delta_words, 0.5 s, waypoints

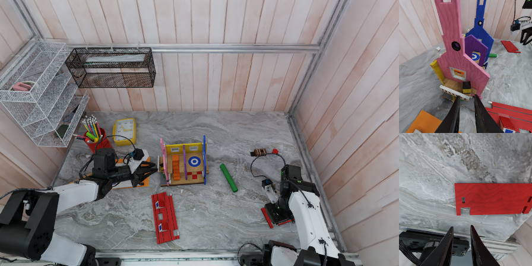R 278 806 272, 3 100 3, 95 -4 30, 27. L -183 751 442, 84 35 41, 44 1 -90, 25. Camera 877, 0 77 64, 100 0 0

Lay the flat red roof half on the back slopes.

R left 7 down 2 near 8 tipnear 1 tipleft 2 close 1 L up 1 tipaway 0 close 1
